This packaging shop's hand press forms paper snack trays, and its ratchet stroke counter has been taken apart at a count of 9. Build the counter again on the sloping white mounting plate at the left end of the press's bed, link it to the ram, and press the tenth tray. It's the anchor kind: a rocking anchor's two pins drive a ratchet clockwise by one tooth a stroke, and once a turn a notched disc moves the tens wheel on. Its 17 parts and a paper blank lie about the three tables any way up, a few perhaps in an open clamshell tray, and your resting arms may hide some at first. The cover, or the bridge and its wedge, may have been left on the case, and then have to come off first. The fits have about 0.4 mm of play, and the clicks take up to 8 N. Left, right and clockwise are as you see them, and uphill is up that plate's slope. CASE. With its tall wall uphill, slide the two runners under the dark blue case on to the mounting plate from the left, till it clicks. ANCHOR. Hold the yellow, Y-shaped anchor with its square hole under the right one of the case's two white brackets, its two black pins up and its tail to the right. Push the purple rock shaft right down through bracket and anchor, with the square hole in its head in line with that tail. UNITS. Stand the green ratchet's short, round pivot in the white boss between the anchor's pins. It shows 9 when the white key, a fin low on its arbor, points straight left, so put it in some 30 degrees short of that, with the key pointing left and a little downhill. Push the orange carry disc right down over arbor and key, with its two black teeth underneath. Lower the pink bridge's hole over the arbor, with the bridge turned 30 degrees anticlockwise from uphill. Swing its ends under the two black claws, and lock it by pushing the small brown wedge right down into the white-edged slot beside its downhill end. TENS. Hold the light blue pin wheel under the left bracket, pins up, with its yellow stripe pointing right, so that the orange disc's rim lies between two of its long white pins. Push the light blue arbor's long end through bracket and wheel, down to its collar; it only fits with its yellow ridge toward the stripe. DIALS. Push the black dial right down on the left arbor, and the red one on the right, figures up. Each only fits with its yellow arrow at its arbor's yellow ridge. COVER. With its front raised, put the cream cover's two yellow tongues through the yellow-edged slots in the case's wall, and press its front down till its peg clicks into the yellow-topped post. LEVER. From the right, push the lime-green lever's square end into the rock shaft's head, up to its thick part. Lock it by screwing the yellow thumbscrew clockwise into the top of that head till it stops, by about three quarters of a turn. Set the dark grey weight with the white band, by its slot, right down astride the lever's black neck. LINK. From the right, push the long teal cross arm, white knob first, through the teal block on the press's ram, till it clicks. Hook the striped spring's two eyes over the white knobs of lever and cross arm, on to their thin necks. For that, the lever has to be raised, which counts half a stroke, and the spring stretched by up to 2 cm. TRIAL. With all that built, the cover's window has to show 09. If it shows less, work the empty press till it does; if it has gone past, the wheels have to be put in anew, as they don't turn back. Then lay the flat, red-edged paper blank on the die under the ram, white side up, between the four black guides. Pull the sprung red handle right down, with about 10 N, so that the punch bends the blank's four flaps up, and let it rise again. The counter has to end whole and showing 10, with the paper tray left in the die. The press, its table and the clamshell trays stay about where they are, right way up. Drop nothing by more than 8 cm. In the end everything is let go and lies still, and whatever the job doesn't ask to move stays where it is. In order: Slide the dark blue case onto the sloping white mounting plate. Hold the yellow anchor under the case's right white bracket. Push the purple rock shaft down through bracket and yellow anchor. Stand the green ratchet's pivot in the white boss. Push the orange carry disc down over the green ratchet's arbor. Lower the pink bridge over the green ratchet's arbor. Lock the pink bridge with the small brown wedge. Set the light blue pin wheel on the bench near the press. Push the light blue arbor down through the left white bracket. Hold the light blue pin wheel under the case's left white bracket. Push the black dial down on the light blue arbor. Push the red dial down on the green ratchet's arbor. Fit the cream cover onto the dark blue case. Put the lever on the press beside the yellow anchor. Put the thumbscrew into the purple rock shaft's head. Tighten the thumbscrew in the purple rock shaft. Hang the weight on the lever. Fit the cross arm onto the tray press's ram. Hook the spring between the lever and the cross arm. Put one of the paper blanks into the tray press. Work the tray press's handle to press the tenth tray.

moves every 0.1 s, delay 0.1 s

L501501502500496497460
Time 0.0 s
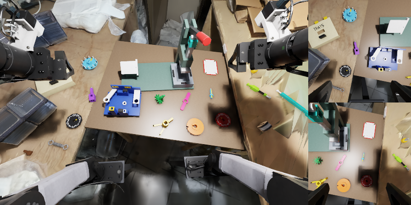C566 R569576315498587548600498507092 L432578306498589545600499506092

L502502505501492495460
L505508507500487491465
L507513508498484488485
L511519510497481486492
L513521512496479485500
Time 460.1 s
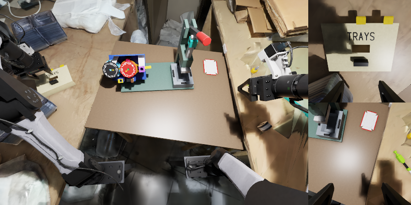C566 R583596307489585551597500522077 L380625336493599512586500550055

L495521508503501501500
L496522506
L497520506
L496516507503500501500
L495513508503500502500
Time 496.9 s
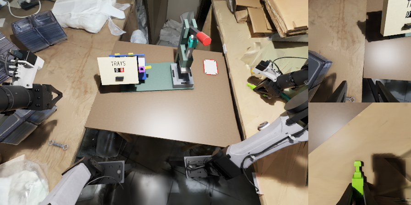C566 R622634327474593525568500573015 L422596298504585553600500492046

R493494494497500504490
R493485493497500504490
R493475493497500504490
R498471499500500501490
R503472503502500499490
R501481501
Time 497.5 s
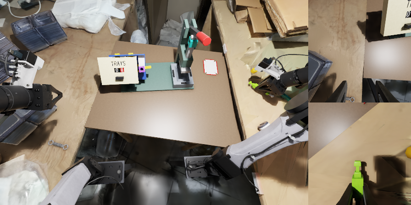C566 R622629327474593525568500573015 L422596298504585553600500492046

R498488499
R496492497
R496493497
R497493497
R497493498
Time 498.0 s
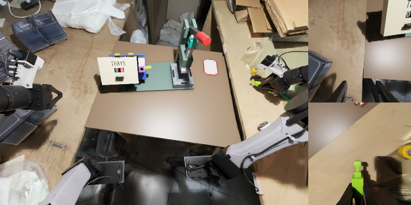C566 R623627327475593526568498573015 L422596298504585553600500492046

R498494498
R498497499
R498500499
hold
hold
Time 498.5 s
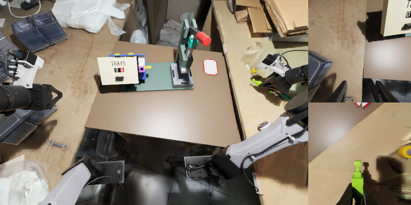C566 R622625327474593525568500573015 L422596298504585553600500492046

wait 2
R498498505503498497490
R497496508505495493490
R483492510508491490490
R470489512510487487490
R475492511509489488490
R476494510509489488490
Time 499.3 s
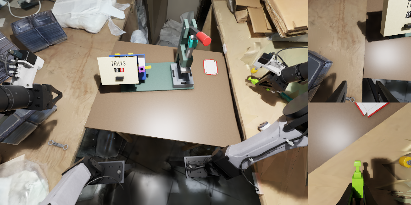C566 R614621328476593528562493578015 L422596298504585553600500492046

R477499507509489488490
R468501503509487487490
R478501506508490489490
R479500504509490488490
R479503501509490488490
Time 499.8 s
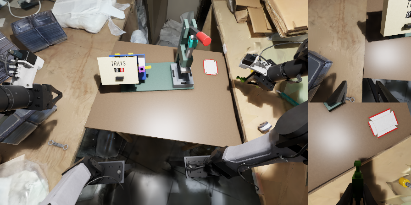C566 R600618327479592534550480584015 L422596298504585553600500492046

R470507496509489488490
R478504500508490489490
R481504500509491489490
R480508498509491489490
R471512493509490489490
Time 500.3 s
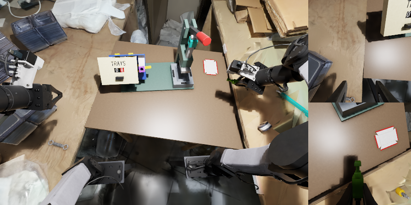C566 R588617323481590539538470588015 L422596298504585553600500492046

R467508496510489489490
R468504500512490489490
R475503505511492490490
R475500509511493492490
R474496514511494493490
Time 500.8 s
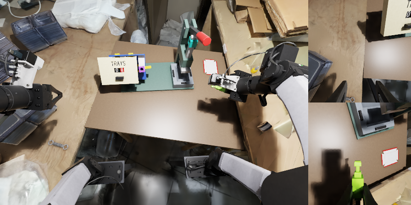C566 R571618318480587544520459589015 L422596298504585553600500492046

R477496515511496494490
R475492516511496495490
R474490516512496496490
R476490517511496496490
R474488515512496497490
